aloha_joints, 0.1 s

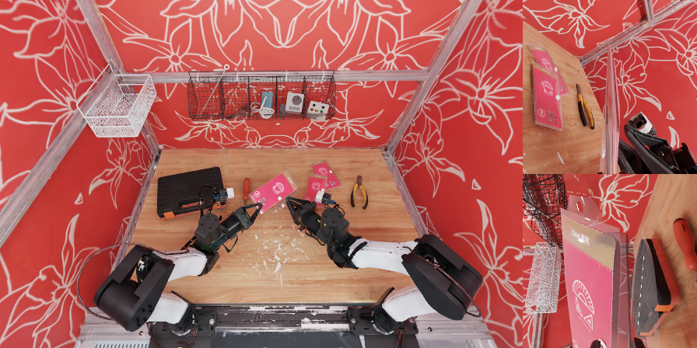R joints 41 86 29 50 2 89, 322 -36 177, 78 62 -11, -7 -8 -99, 19. L joints -28 81 19 62 22 -59, 297 73 187, 65 -76 1, -40 -32 86, 9. Camera -133 58 875, 64 0 -77, 0 -100 -1
[-0.489, 1.410, 0.329, 1.083, 0.382, -1.032, 0.09, 0.708, 1.497, 0.510, 0.866, 0.035, 1.558, 0.20]

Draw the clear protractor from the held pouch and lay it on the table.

[-0.505, 1.396, 0.327, 1.086, 0.367, -1.027, 0.06, 0.708, 1.498, 0.513, 0.865, 0.034, 1.559, 0.19]
